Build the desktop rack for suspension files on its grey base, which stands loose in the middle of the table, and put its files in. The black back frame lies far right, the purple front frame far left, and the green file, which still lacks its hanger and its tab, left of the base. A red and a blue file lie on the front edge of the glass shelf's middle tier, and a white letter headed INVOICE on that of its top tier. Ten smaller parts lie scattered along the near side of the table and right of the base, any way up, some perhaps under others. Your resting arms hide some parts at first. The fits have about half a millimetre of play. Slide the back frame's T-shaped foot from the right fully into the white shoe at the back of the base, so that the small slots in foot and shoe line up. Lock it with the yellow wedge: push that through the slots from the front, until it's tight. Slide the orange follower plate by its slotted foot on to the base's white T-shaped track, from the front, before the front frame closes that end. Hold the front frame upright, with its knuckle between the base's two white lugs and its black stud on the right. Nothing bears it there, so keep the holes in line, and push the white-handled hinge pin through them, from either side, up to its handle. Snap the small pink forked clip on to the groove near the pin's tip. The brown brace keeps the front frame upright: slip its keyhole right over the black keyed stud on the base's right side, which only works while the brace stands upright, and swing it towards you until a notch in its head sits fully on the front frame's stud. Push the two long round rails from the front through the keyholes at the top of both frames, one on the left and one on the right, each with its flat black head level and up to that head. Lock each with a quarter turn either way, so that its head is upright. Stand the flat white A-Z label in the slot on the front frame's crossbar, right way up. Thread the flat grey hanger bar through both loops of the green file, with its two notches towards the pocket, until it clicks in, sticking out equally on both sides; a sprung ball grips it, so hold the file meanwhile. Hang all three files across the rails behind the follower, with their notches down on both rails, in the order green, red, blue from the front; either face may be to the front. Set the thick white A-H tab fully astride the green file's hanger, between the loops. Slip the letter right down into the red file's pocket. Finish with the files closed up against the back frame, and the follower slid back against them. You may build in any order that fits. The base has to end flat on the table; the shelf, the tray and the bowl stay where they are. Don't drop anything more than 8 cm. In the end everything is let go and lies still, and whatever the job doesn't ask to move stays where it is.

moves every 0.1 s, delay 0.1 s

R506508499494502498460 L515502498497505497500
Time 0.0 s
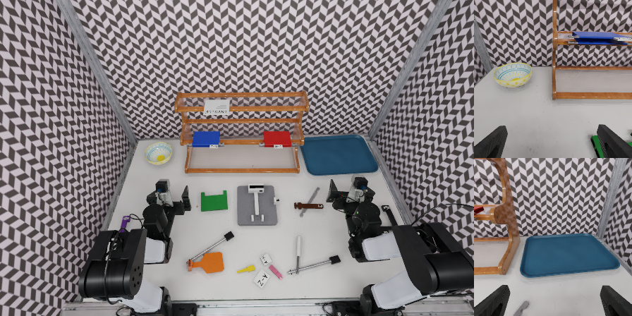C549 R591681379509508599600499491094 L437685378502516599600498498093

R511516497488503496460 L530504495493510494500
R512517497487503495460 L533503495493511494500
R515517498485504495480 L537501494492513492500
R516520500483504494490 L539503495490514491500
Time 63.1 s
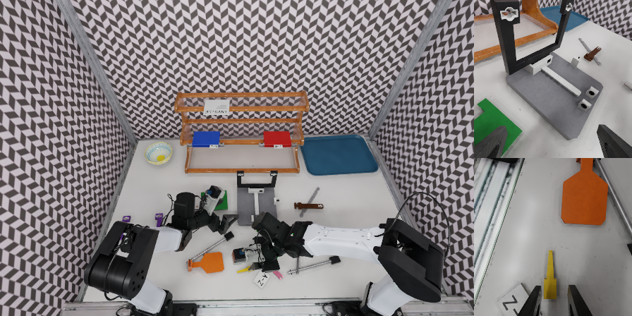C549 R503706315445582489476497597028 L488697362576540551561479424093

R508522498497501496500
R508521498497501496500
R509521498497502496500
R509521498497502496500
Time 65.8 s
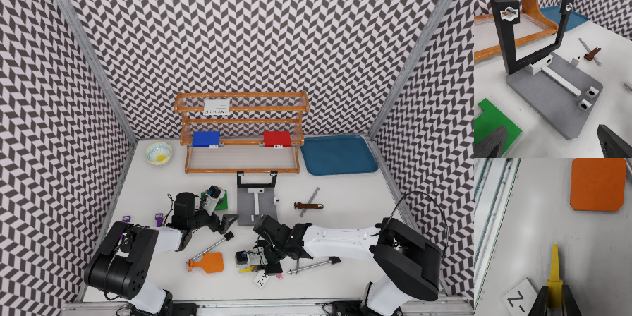C549 R506709314448584487479502598015 L488697362576540551561479424093

R500474506502518501490
R501474510502522501490
R504476513502524500490
R507479518501527500490
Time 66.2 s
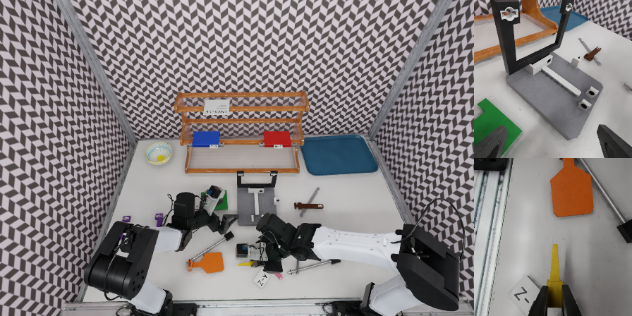C549 R507702316445583496495501600015 L488697362576540551561479424093

R508481522501528500490
R508482526501528500490
R508482529502528500490
R508481533503529501490
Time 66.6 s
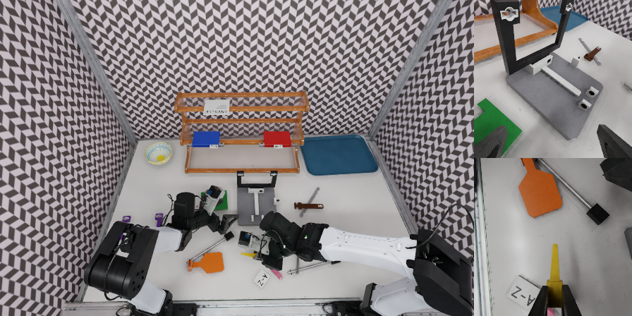C549 R509698321447584509520502598015 L488697362576540551561479424093

R506478537504529502490
R504475542505530503490
R503475543505529504490
R504479544505529503490
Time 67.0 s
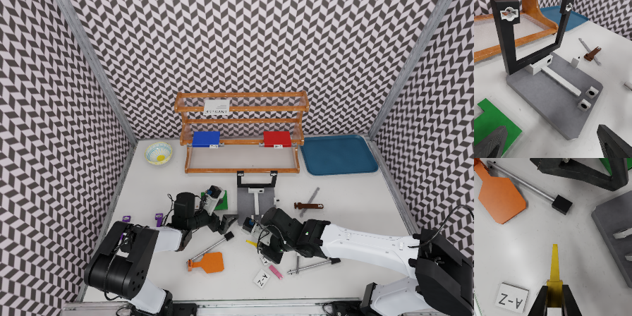C549 R512697329453585522545502589015 L488697362576540551561479424093

R505486544504529502490
R506491544504529501490
R506494543504529501490
R506494543504529501490
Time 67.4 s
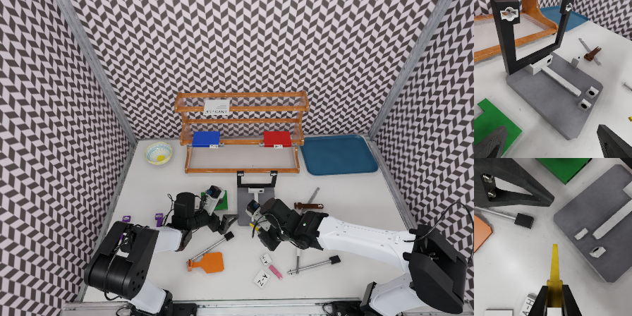C549 R514695340460585535568501574015 L488697362576540551561479424093

R505494544505529502490
R504496543505529502490
R505498542505529501490
R503500541505529501490
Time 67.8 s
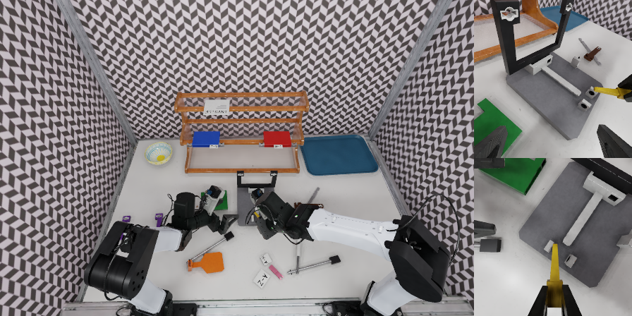C549 R516698350472585544585501553015 L488697362576540551561479424093

R504501540506529501490
R505504537506530501490
R505507533506529501490
R504501526505522501490
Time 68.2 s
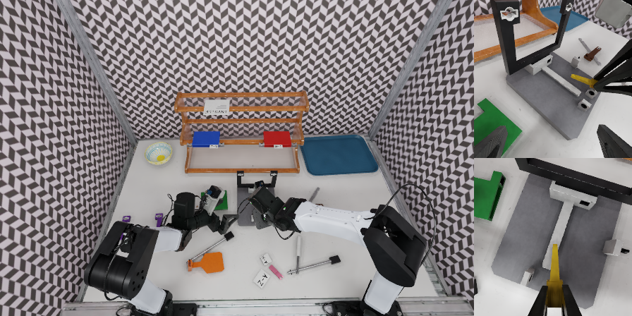C549 R517702359484585550596500529015 L488697362576540551561479424093

R503502522505520500490
R502502519505519500490
R501506518505519499490
R502503514505515498490
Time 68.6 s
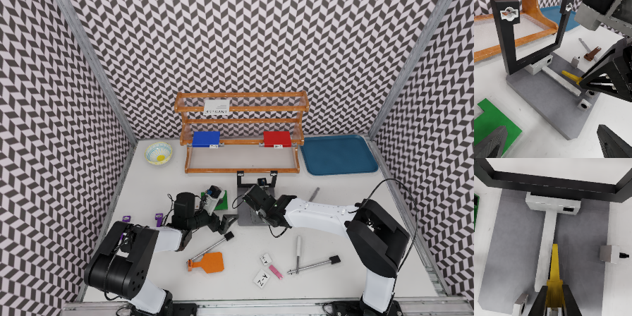C549 R517706364493585552599501511015 L488697362576540551561479424093

R503496515505510499490
R504495515505506498490
R504495516505504498490
R503495515504503498490
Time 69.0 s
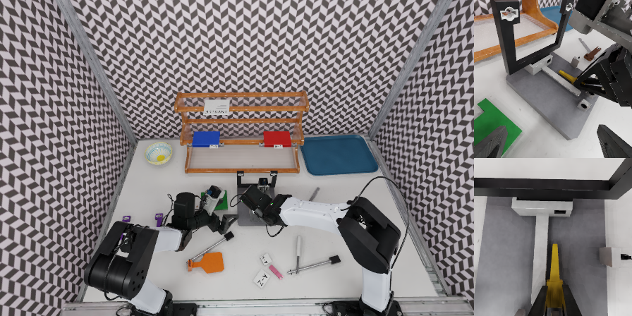C549 R517708366497585553600502503015 L488697362576540551561479424093

R502496516504503498490
R500495517505502498490
R498494516505501498490
R498493514505501498490
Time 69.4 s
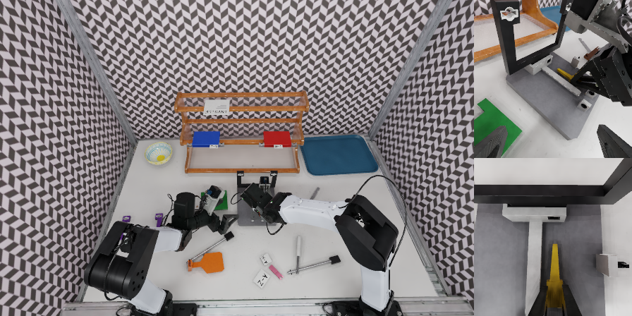C549 R518709368499585553600501501015 L488697362576540551561479424093

R497492513505501499490
R497491512505501499490
R497492511505501498490
R497491511505500498490
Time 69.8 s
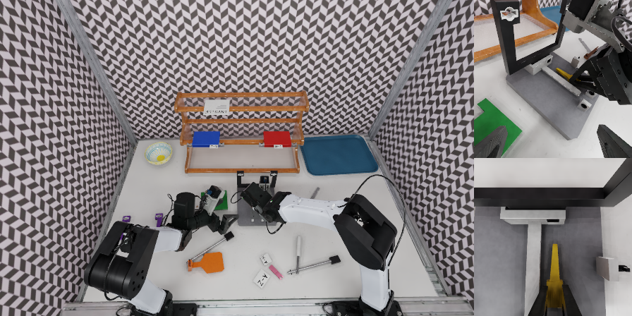C549 R518709369499585553600501500015 L488697362576540551561479424093

R498492510505501498490
R500493508504500498490
R500496505503500498490
R500498503
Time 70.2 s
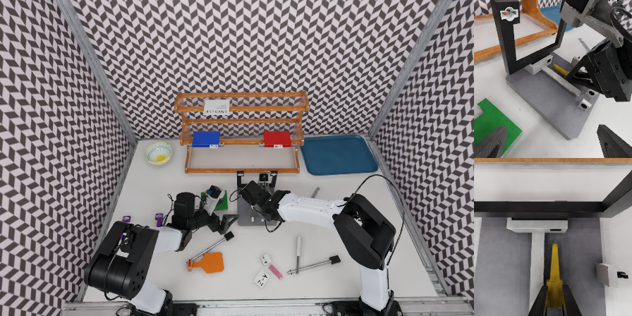C549 R518707371500583556600500500015 L488697362576540551561479424093

hold
hold
hold
hold
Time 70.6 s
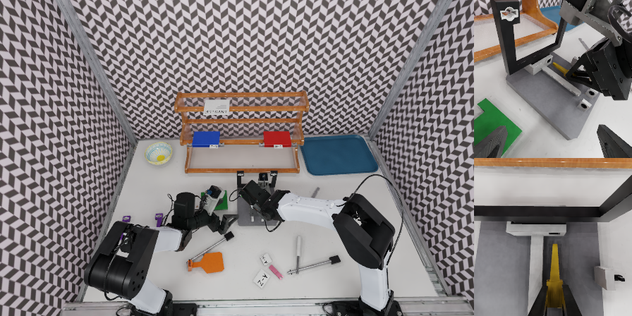C549 R518707371501582557600499500015 L488697362576540551561479424093

R500500502
R500501505
R499501506
R499501507
R500501505
R499500503
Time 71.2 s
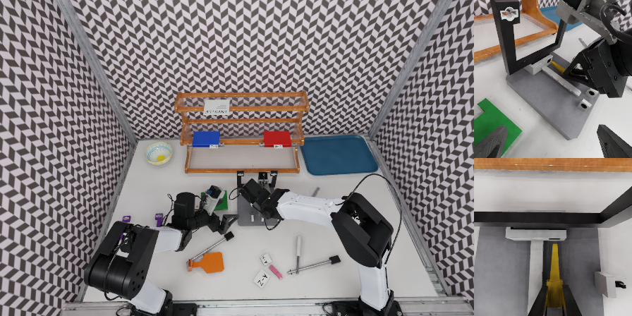C549 R518707373501582557600499500015 L488697362576540551561479424093

hold
hold
hold
hold
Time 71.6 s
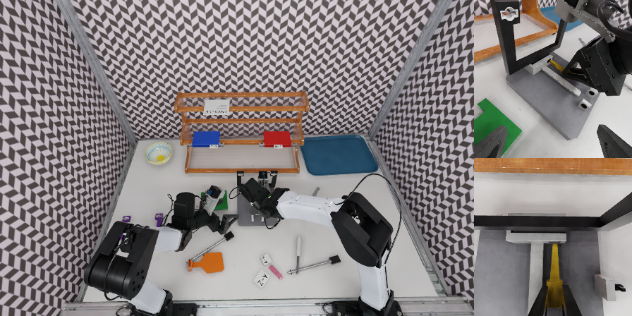C549 R518707374501582557600499500015 L488697362576540551561479424093

hold
R499501500
R499501501
R499501502
R499501502
R499500502
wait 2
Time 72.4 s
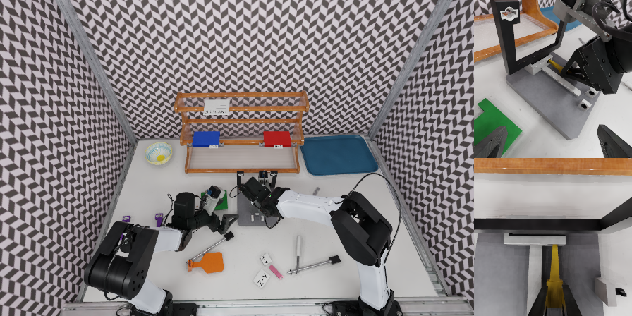C549 R518707375501582557600499500015 L488697362576540551561479424093

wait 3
R500500501
R500500502
R500500503
R500500503
R500500503
R500500503
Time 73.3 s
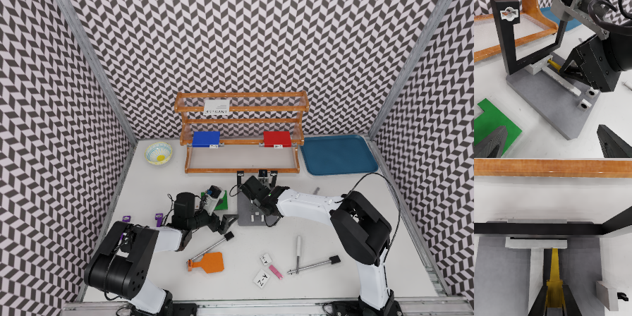C549 R518707376500582557600499500015 L488697362576540551561479424093

hold
hold
hold
hold
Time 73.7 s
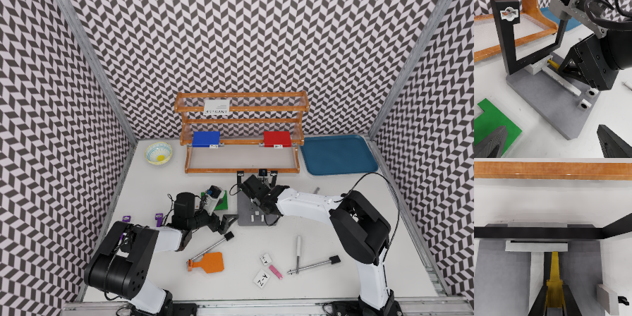C549 R518707376500582557600500500015 L488697362576540551561479424093

R500501502
R500501504
R500501506499499500490
R501501506
R501501506
R501501507
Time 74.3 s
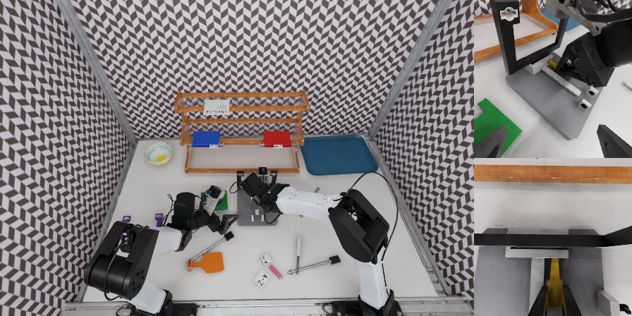C549 R518707378500583556600500501015 L488697362576540551561479424093

R501501508
R501501509
R500501506
R499501505
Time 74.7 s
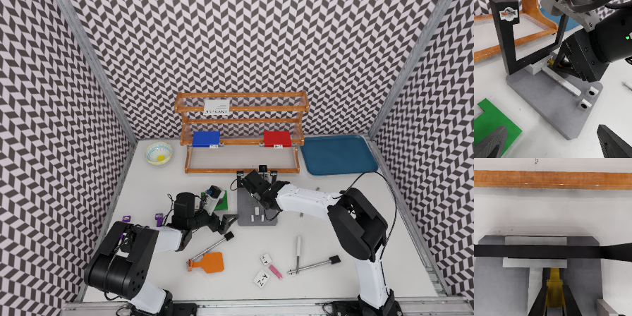C549 R518707380500583556600500501015 L488697362576540551561479424093

R500501506
R500501506
R500501507
R500501508500501501490
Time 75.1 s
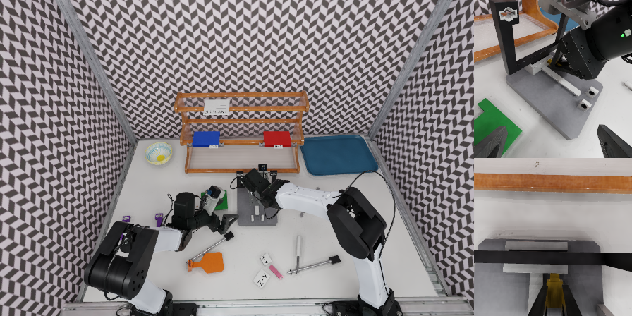C549 R518707382500583556600499501015 L488697362576540551561479424093

R500501507
R500501506
R500502506
R500501506
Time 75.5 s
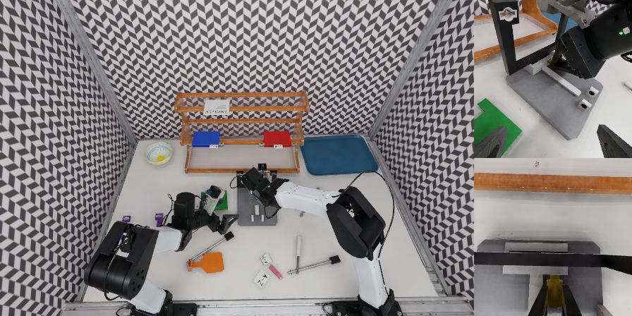C549 R518707382500583555600499501015 L488697362576540551561479424093

R500502506
R500501506
R500501506
R499501506
R499501505
R499501505
R499501505
R499501505
R499501505
R499501505
R499501505
R499501505
R499501505
R499501505
R499501502501500500490 L500500498499502504479
R499501500500500500490 L501501496498503509479
R499501500500500500524 L501500494497505513488
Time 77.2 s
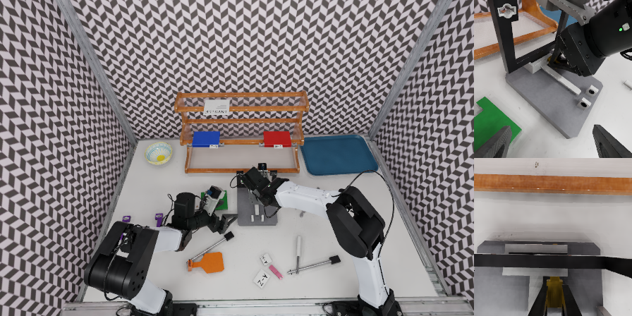C549 R518707382500584555600499501015 L488698361576542550561479424079

R499501500500500500524 L500498494497506516500
R498497496499499500519 L499501490495507518500
R497492487 L497507486493507520500
R498487483 L495510481492508522500
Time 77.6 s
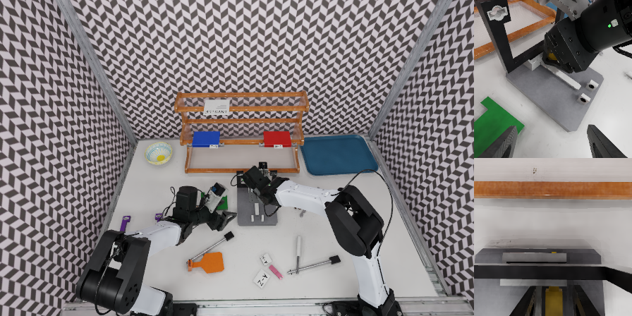C549 R518707384500583556600500500038 L488696361572552545560485422073

R499481480 L492511479491508524500
R499476477498498498500 L490510476491509525500
R499471474 L488508474491509526500
R499469478502496501500 L486508471491510527500
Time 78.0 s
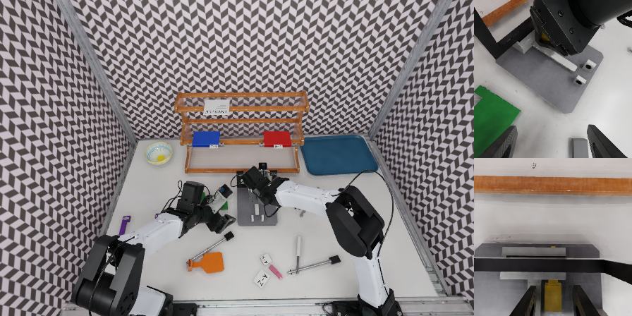C549 R518707382501584555600499501038 L487697357562569536557491418073

R500468483504493504500 L485508469491510527500
R502471483506489506500 L483507468491510527500
R500474482507484508500 L482507468491510527500
R501474480509480509500 L481505468491509527500
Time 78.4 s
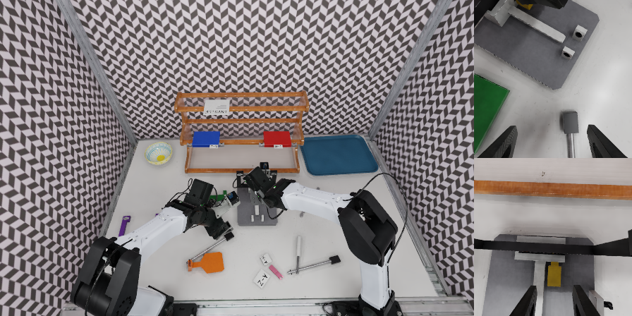C549 R518701378492581557600504508038 L484699348544587523549498413073

R501472479511477510500 L480503468491509527500
R508475474510475509500 L479504467490509528500
R512480469509473507500 L478504467490509528500
R515487464507472505500 L478505467490509528500
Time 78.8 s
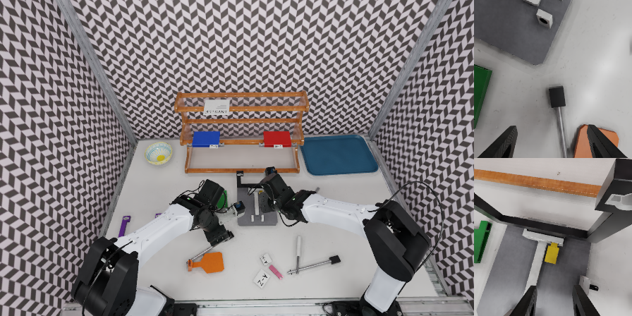C549 R523698372477577559596509526038 L482699341527595515542502409073

R515492461506471504500 L478505467490508528500
R508493469504477504500 L481503474491506522500
R508495467503477504500 L481501476492505521500
R510498464503476504500 L481499476492505522500
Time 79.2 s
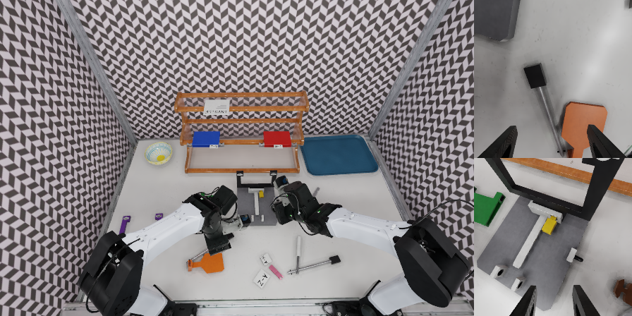C549 R530697363461574555587511548038 L479700333506600506531504405073

R512500464502479503500 L484498478493504520500
R511499465502478504500 L485498477493504520500
R507497468503478504500 L484497478493503519500
R508498468502479504500 L484497480493503519500
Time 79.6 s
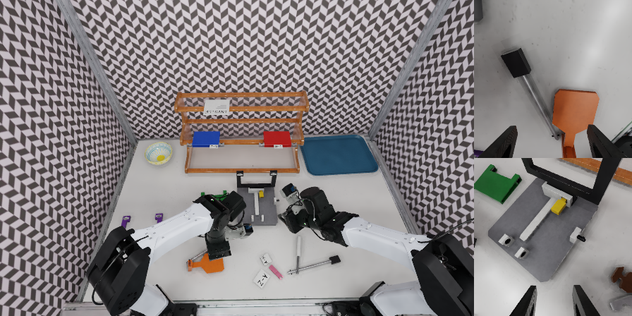C549 R536698356451572549579513560038 L477700328492600502526504403073

R503498472502483504500 L486497484494502516500
R501498473502484504500 L486496485495502514500
R501500474501485503500 L487495486495502513500
R502499475501486503500 L488495487495502513500
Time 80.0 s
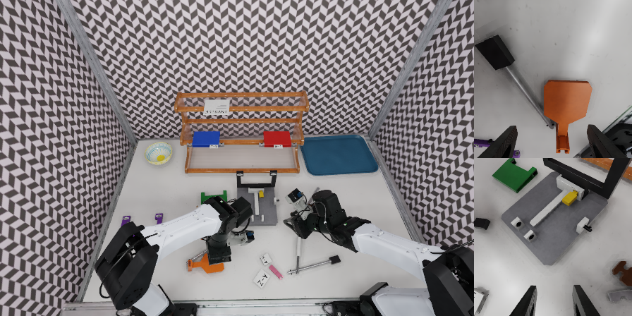C549 R539698351443570544570513570038 L476700324481598498522503403073

R501498477501487503500 L489495488495502513500
R501500476500488503500 L489495488496501512500
R502502475499489503500 L489495488496502512500
R503503475498489502500 L489495489496502512500
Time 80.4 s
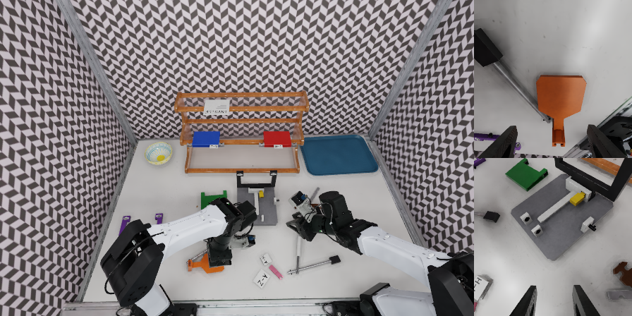C549 R541697349438567541564513576038 L475700322474597497520502402073

R501503476498490502500 L489495490496501511500
R499502479498492501500 L489495492497501509500
R498503480497494501500 L490495493497500507500
R498503482497495501500 L491495494497500506500
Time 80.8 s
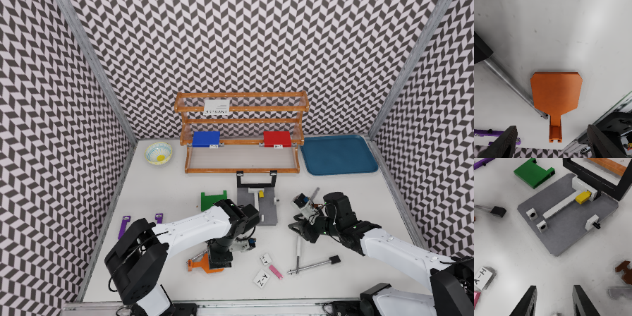C549 R542697348435566539560513579038 L475700320470595496519502402073

R499503482497496501500 L491495495497500506500
R499503483497496501500 L491495495497500506500
R499503486497497501500 L492496495498500506500
R499502491498498500500 L494497496498500504500
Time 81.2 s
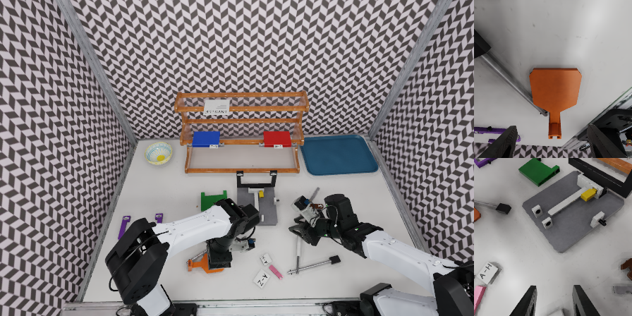C549 R542697345434565537558514580038 L474699320468595495519501402073

R499502495 L496498497499501503500
R500501498 L498499499
hold
hold
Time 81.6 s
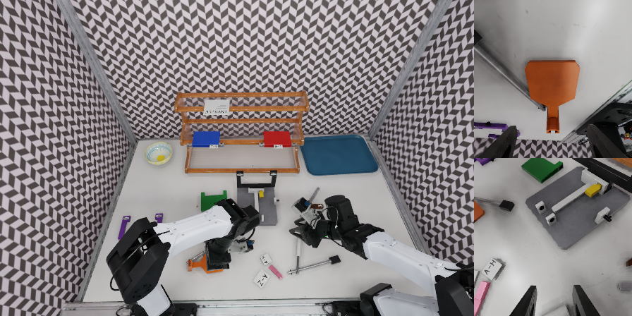C549 R542698344434566535558515580038 L472699319464593494519500402073

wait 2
L501512500
L501521501
L501522500
L501523500
L502521501
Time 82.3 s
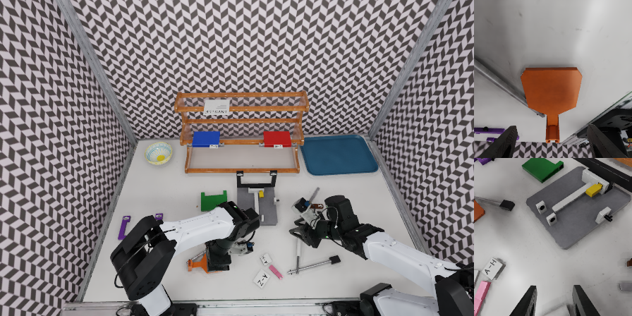C549 R542698344434566535557515580038 L472703319463593493518500402073

L502521501
L501519500
L501516500
L500514500
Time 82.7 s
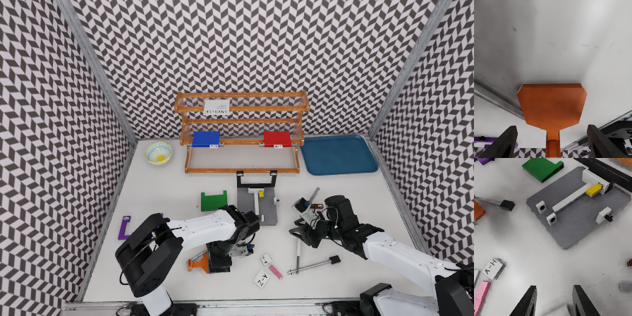C549 R542698343434566535557515581038 L473708319464593493518500402073

L500513500
L499511499
L499511499
L499510499
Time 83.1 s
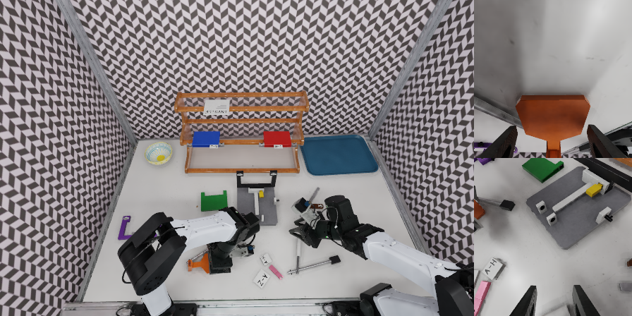C549 R542698343434566535557515581038 L473710319464593494518500402073

L498510499
L498509499
L498507498
L498506498
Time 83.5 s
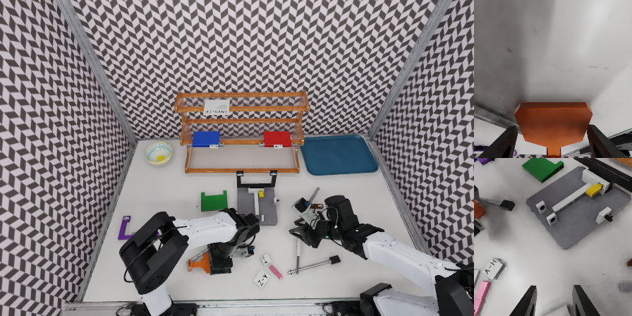C549 R542698343434566535557515581038 L473712319465593494518501402073

L497505498
L497505498
L497505498
L498503498
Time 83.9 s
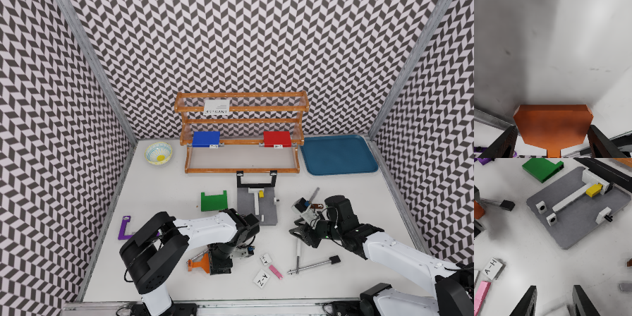C549 R542698344434566535557515581038 L473712319465593494518501402073

L499502500
hold
hold
hold
